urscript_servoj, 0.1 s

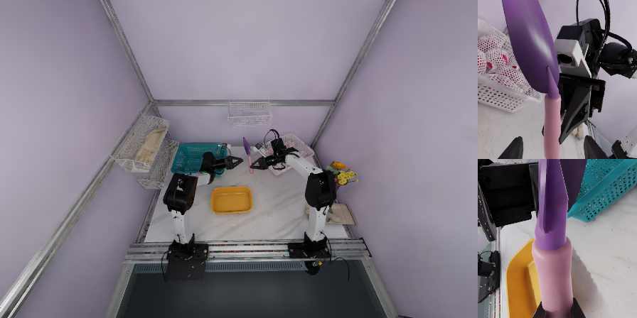R joints 16 116 97 -44 -58 -16, 402 -36 190, -1 88 -47, 73 -31 -61, 19. L joints -15 114 63 53 63 -45, 421 40 222, 21 -98 3, -73 -13 67, 52. Camera -127 54 891, 64 -1 -77, -1 -100 0
servoj([0.2847, 2.0217, 1.6939, -0.7659, -1.0190, -0.2717]) # right
rq_move(203) # right
servoj([-0.2614, 1.9839, 1.1060, 0.9321, 1.1016, -0.7912]) # left
rq_move(115) # left

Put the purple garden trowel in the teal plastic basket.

servoj([0.2847, 2.0217, 1.6937, -0.7659, -1.0181, -0.2717]) # right
rq_move(238) # right
servoj([-0.3072, 2.0234, 1.1206, 0.9953, 1.0374, -0.8327]) # left
rq_move(118) # left
